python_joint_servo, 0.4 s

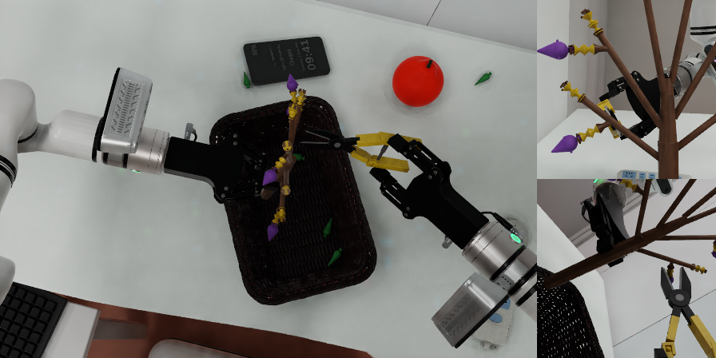R joints 68 79 -52 84 101 89 120, 389 -97 250, 54 82 -18, 51 -15 85, 48. L joints -32 -106 -93 -35 -113 90 292, 339 44 221, 7 -98 -17, -100 -7 4, 15. Camera 145 -1 1005, 24 6 -97, 24 -97 0
right.servo_j([1.184, 1.378, -0.900, 1.462, 1.765, 1.555, 2.100])
right.gripper.move(0.048)
left.servo_j([-0.566, -1.843, -1.625, -0.605, -1.973, 1.574, 5.104])
left.gripper.move(0.015)

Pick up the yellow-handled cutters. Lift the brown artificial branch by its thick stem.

right.servo_j([1.176, 1.428, -0.861, 1.403, 1.815, 1.535, 2.062])
right.gripper.move(0.046)
left.servo_j([-0.604, -1.834, -1.619, -0.559, -1.969, 1.604, 5.155])
left.gripper.move(0.000)
